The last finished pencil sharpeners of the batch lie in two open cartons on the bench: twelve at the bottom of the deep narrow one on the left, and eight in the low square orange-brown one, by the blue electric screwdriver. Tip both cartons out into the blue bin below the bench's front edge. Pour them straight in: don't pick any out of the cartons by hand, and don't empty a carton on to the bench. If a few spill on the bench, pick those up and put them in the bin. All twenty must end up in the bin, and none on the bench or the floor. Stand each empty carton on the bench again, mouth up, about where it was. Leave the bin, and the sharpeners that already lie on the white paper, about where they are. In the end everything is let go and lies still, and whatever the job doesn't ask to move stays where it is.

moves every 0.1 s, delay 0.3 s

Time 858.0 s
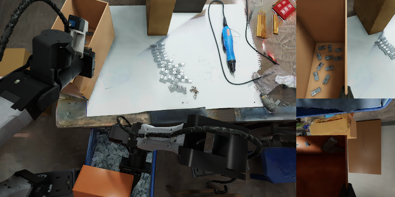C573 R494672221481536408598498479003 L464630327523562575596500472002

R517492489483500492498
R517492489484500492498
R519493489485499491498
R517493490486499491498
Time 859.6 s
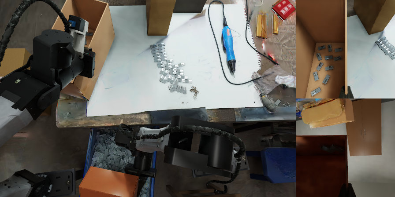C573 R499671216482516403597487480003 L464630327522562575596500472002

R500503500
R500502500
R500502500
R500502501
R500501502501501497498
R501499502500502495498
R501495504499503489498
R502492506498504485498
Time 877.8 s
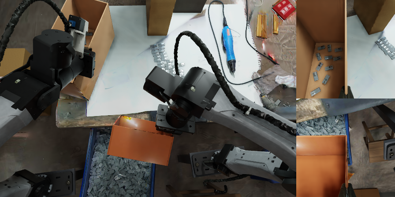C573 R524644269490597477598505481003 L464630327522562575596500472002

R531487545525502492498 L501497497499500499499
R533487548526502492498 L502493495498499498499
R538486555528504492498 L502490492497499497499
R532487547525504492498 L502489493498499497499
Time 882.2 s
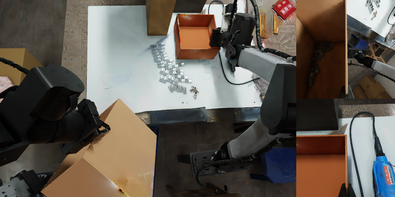C573 R578665372497562578600501502003 L483614264554584506571451551002

R518502501503514497528 L502526458462495485499
R518501501503514497528 L501524459461496484499
R519501501503514497519 L500522462461496483499
R520502501503514497500 L499520465461497481499
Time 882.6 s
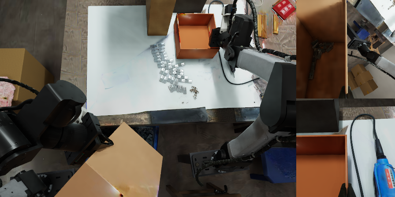C573 R578665373497561579600501503011 L484627256563576489562459567002

R520498500503515497500 L496518468461496480499
R521494500503515496500 L494515470461497479499
R520484497502514496500 L492512473461496477499
R520473495502514496500 L491510475461496476499
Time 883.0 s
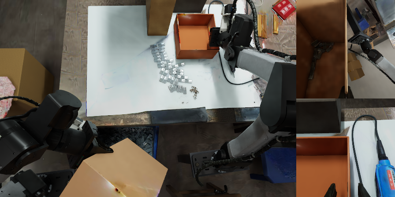C573 R577665373496560580600502504029 L482637253573566480553465577002

R519460491502514496500 L491507475463497476499
R519450490503514495500 L492501475465498477499
R519451490503514495500 L494496476467499479499
R519464492502514495500 L496492475469501482499
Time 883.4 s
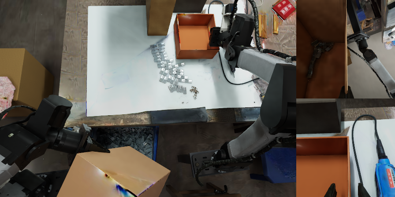C573 R577663372495561579600503503029 L479647253583550477540474588002

R521476491500514495540 L496490475470502484499
R521483490499514495540 L496489474471503486499
R521481490500514495540 L495490473470502487499
R521477492502514495525 L495491472471503488499
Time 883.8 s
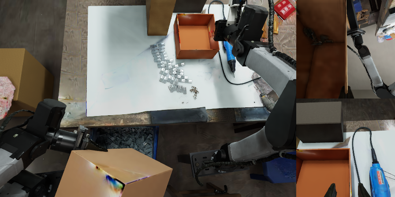C573 R577650370495558581600503504039 L477651253590538478533476591002

R521476494503514495515 L495490472472503488499
R521477496504514495500 L496489473472503489499
R521479496503514495500 L495489473472503489499
R521479496503514495500 L495490472471503489499
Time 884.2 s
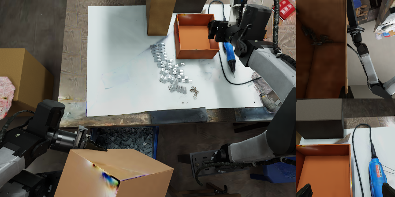C573 R576647367495561579600503504092 L477652253592533478531478593002

R521479497503514495500 L495490473471503489499
R521481498504514495500 L495489472472503490499
R521483499504514495500 L496488472472503490499
R521485500504514495500 L496487472473503490499
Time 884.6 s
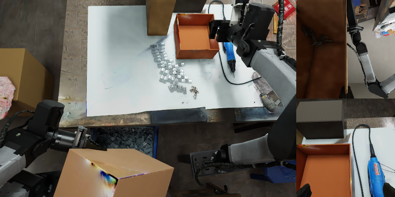C573 R576646365495561579600503504092 L476653254592531478530478593002

R521487500503514495500 L496487472472504491499
R521487500503514495500 L497486473473504491499
R521487500504514495500 L497485475475504491499
R520487501504513495500 L498485478478503491499
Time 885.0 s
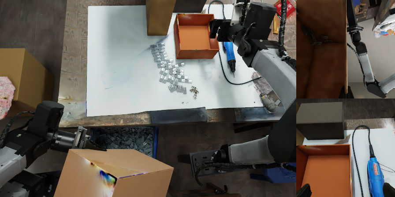C573 R576644365495561579600503504092 L476653253593530478529479593002

R519490501503511495500 L499485482482503491499
R516495502502509495500 L500485486487503492499
R513498502501508496500 L500485491492503492499
R510498502501506496500 L500487494495503493499
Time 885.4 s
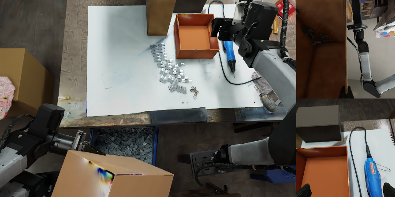C573 R578642365499559580600503499093 L475653250593526474529491595002

R507498502501504497500 L501490496498502494499
R504499502 L501493499500501496499
L501495502502501498499
L501497501
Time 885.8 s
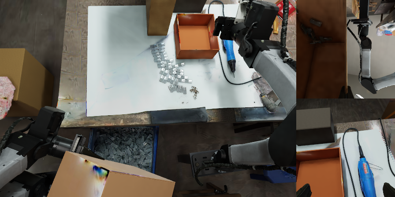C573 R581641365506559581600500492093 L475651247594519470530500595002

R499502500 L501499502
R499503500
R499502500
R499502500
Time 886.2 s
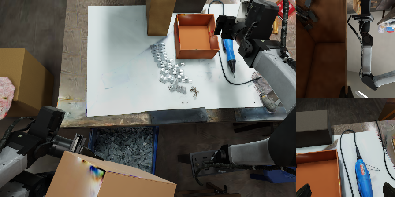C573 R582640365509558581600499490093 L475650247594516469531499595002

R499503500
R499502500
R499502500
R499502500
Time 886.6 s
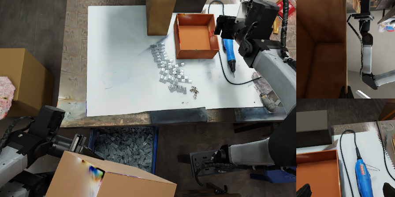C573 R582640365509558581600499490093 L475649247594516469531498595002

R499502500
R499502500
R499502500 L501499502503500502499
R499502500 L503496503505500503499
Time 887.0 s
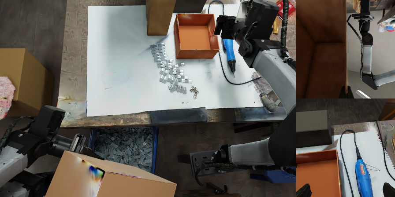C573 R582640365509558581600499490093 L475649247594516469531498595002

R500502500 L506489507510502506499
R500502500 L508484509515502510499
R500502500 L510480512519502513499
L510480511522502515499
L509481511522501517499
L508481513523500518499
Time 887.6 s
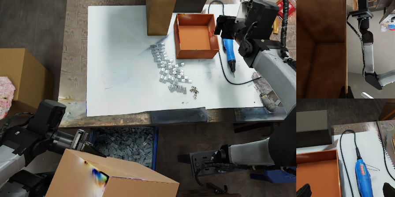C573 R582640365509558581600499490093 L478643249592521468535489593002

L506481515525499518499
L505480516526498517499
L503479518527497517499
L502479521528497517499
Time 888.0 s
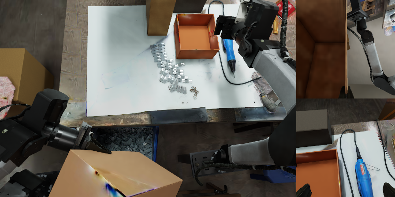C573 R582641365509558581600499490093 L482633252587538470541474587002

L500478524529497517499
L499478527529497517499
L497478530530496517499
L495477532531497517499
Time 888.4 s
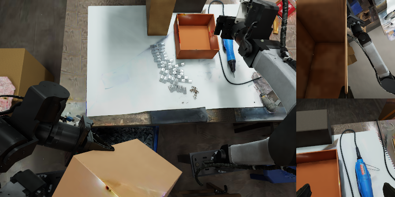C573 R582641365509558581600499490093 L485622254581554478548460578002

L493477534532497516499
L492476536532497516499
L490477538533497516499
L488476540534497516499
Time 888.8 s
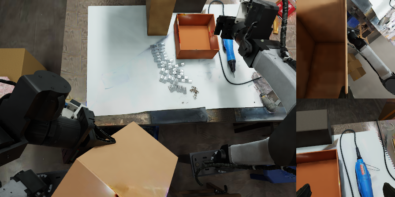C573 R582641365509558581600499491093 L486613259573568491555450566002

L486477543535498516499
L485477545535498516499
L484479548535498516499
L483480550536499516499
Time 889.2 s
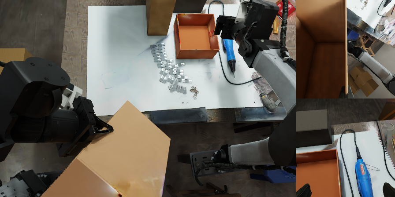C573 R582641365509558581600499491093 L485605265564577506564443552002

L482482553536499517499
L481483555537499517499
L480486558537499518499
L478488562538499519499
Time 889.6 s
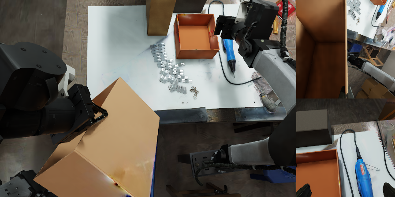C573 R582641365509558581600499491093 L483600272555581521573442536002

L478488567539499519499
L480488569539500519499
L479492571539500520499
L478494572539499521499
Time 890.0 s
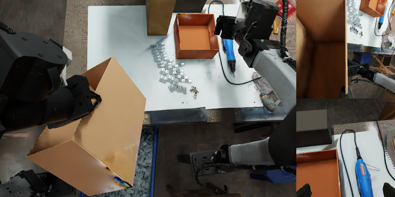C573 R582641365509558581600499491093 L478600281544583534583447520002

L476494573539499522499
L475491573540499522499
L473488573541499521499
L472487573541499521499
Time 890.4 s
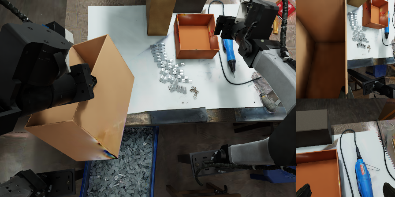C573 R582641365509558581600499491093 L474605293535581547591459504002

L476479560537497517499
L476476558537497516499
L475476559538497516499
L474477554535495514499
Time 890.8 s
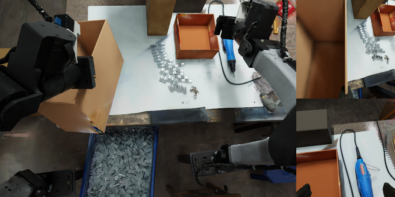C573 R582641365509558581600499491093 L470614307526577558596475490002

L471480552535494515499
L473481553536494515499
L475478549534494513499
L475480547532493512499
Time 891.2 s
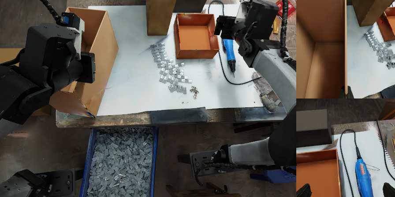C573 R582641365509558581600499491093 L467620316523571566597486480002

L476482547532492511499
L478489545529491510499
L479493540526491510499
L481487535525490508499
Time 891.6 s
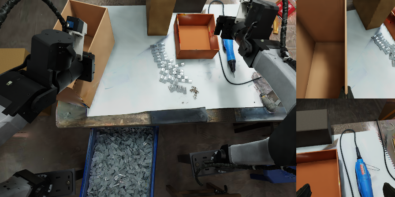C573 R582641365509558581600499491093 L465628322522566572596496474002

L482480531525489506499
L482473529524489504499
L482469528524488504499
L481477523519489505499
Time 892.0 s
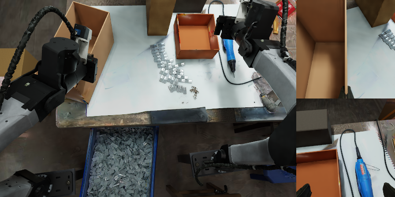C573 R582641365509558581600499491093 L464638326521564574596502471002

L480486517513489506499
L480485517513489506529
L480482518514489506529
L481481517514489506519
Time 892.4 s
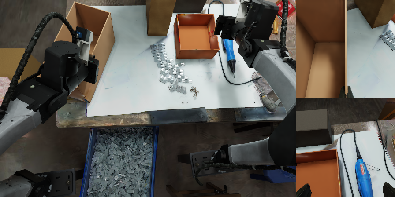C573 R582641365509558581600499491093 L464641327521563575596502471002

L480484515512489506500
L479486514511489507500
L479486514511489507500
L479483512510489506500
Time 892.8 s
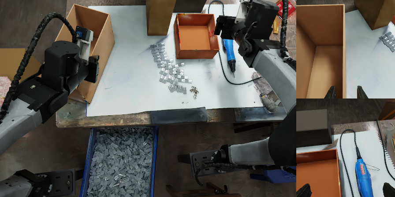C573 R582641365509558581600499491093 L464640327522561576596502471030

L481482509508490506500
L483474505506491505500
L485464502505492504500
L485447495505493503500
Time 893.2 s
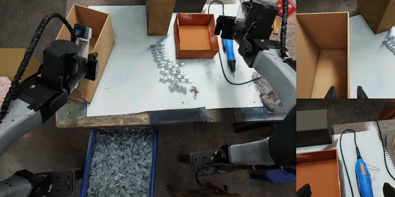C573 R582641365509558581600499491093 L463638329519558580596505473030

L485437488505493503500
L484439480504493504540
L482447475501493505540
L484471480499493505540
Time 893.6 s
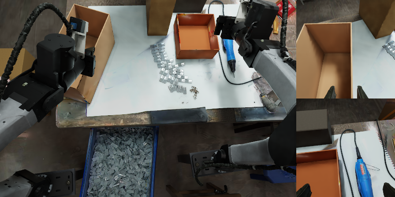C573 R582641365509558581600499491093 L462629329518555581597506475030

L485490487498493505524
L486502494498492505514
L487503497499492505500
L488499499500493504500
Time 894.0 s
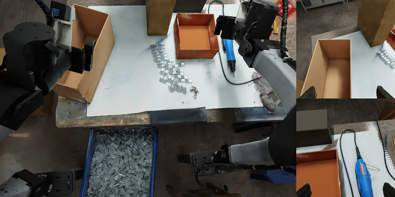C573 R582641365509558581600499491093 L461612324518552583597506475085

L489498500501493503500
L490496501502494503500
L492495502502495502500
L495495501502496501500
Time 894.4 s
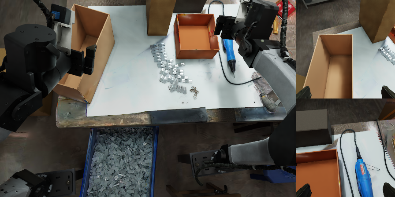C573 R582641365509558581600499491093 L460613323516555582597508476093

L497495501
L499496501
L500496501
L500498500
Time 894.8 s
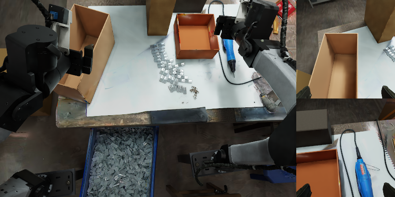C573 R582641365509558581600499491093 L458613323511555583598510481093

hold
hold
hold
hold
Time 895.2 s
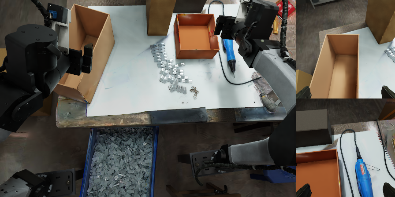C573 R582641365509558581600499491093 L457612323510554584598511482093

hold
hold
hold
hold
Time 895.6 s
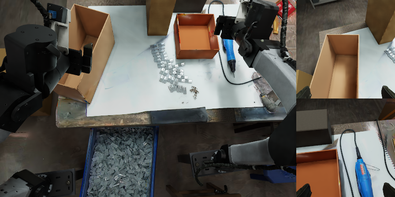C573 R582641365509558581600499491093 L457612323510554584598511482093

hold
hold
hold
hold
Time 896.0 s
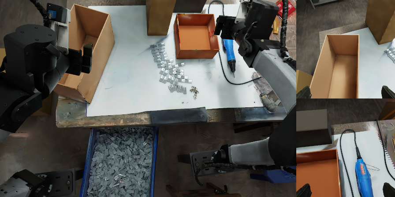C573 R582641365509558581600499491093 L457612323510554584598511482093

hold
hold
hold
hold
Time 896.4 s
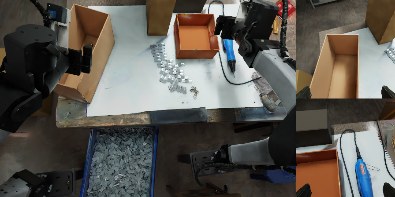C573 R582641365509558581600499491093 L457612323510554584598511482093

done
